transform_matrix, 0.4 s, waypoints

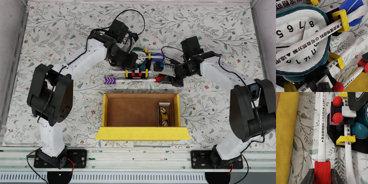R 319 -90 56, -1 67 -74, 100 1 0, 26. L 367 19 69, 0 -54 -84, -39 -78 50, 0. Camera -6 11 867, 31 -1 -95, 1 -100 1
right matrix: -0.012 1.000 -0.007 0.319 0.743 0.014 0.669 -0.090 0.669 0.003 -0.743 0.056; gripper: 0.026
left matrix: 0.922 -0.387 -0.004 0.367 -0.328 -0.776 -0.539 0.019 0.205 0.498 -0.842 0.069; gripper: 0.000

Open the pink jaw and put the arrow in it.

right matrix: -0.012 1.000 -0.006 0.319 0.744 0.012 0.668 -0.090 0.668 0.004 -0.744 0.056; gripper: 0.018
left matrix: 0.923 -0.383 -0.030 0.361 -0.342 -0.783 -0.520 0.020 0.176 0.490 -0.854 0.060
